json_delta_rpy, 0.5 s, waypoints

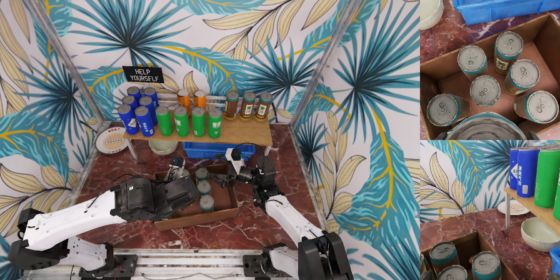R 287 -87 265, 33 94 -3, 94 -33 -5, 85. L 187 34 290, 64 -15 -75, -24 -97 -2, 56. Camera -98 -59 896, 63 -2 -78, 0 -100 2

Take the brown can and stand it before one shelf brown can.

{"right": {"position": {"x": 17.4, "y": 40.9, "z": 12.5}, "rotation": {"roll": 0.1, "pitch": -2.6, "yaw": -0.3}}, "left": {"position": {"x": 108.7, "y": 12.5, "z": 30.6}, "rotation": {"roll": 0.0, "pitch": 3.1, "yaw": -32.3}, "grip": 0.46}}
